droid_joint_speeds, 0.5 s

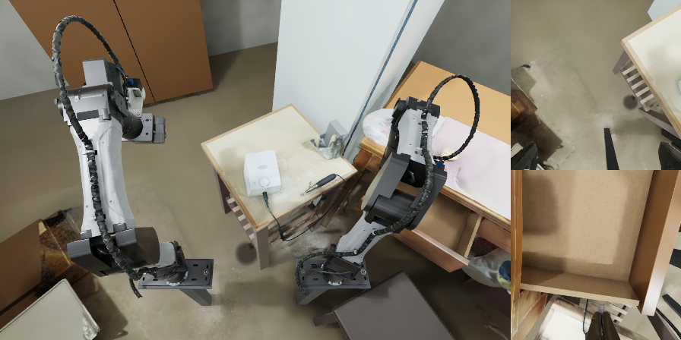R joints -27 97 86 -81 15 92, 243 -406 158, -14 -22 -97, -87 49 1, 3. L joints 14 76 98 -83 5 12, 274 283 308, 48 3 -88, 2 -100 -3, 93. Camera -171 6 835, 54 -1 -84, 0 -100 1

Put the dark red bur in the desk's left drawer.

[-0.31, 0.06, -0.21, 0.31, 0.00, -0.19, 1.00, 0.00, 0.00, 0.00, 0.00, 0.00, 0.00, 0.00]
